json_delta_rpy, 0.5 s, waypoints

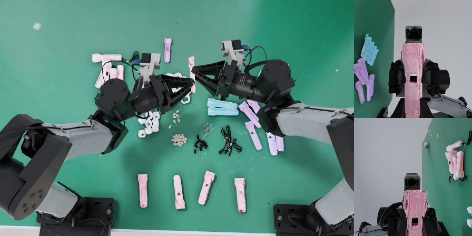R 332 8 183, 28 96 -3, -3 -2 -100, 18. L 300 24 184, 40 -92 -3, 4 -1 100, 18. Camera 17 39 819, 30 2 -95, 3 -100 -1

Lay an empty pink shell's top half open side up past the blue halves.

{"right": {"position": {"x": -0.9, "y": 1.5, "z": 0.0}, "grip": 0.11}, "left": {"position": {"x": 1.1, "y": 0.0, "z": 0.1}, "rotation": {"roll": 0.3, "pitch": -0.3, "yaw": 0.0}, "grip": 0.60}}
